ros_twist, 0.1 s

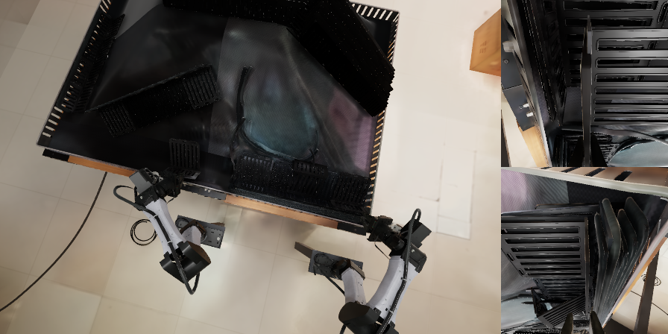R 233 -326 163, 48 38 -79, -86 4 -50, 12. L 217 423 146, 61 -18 -77, 79 12 60, 4. Camera 116 105 1134, 20 5 -98, 24 -97 0

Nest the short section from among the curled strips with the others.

right_twist: {linear: {x: 0.000, y: 0.000, z: 0.000}, angular: {x: 0.00, y: 0.00, z: 0.00}}
right_gripper: {position: 0.012}
left_twist: {linear: {x: 0.030, y: 0.024, z: -0.096}, angular: {x: -0.05, y: 0.04, z: 0.00}}
left_gripper: {position: 0.000}
